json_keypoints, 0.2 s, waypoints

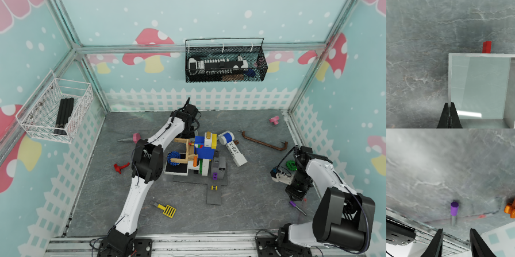R 182 -389 70, -13 -15 -98, 71 -71 1, 35. L 502 89 50, 30 4 -95, 13 -99 0, 3. Camera -121 48 892, 63 -1 -77, -1 -100 0
{"right": {"points": [197.4, -371.6, 187.2, 162.2, -369.6, 69.3, 201.1, -408.7, 69.9]}, "left": {"points": [466.0, 83.7, 164.5, 503.8, 77.3, 50.2, 500.8, 100.2, 50.3]}}

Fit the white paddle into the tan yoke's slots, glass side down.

{"right": {"points": [197.4, -371.6, 187.2, 162.2, -369.6, 69.2, 201.0, -408.6, 69.8]}, "left": {"points": [464.6, 84.4, 167.9, 502.1, 78.5, 53.6, 499.6, 98.4, 53.5]}}
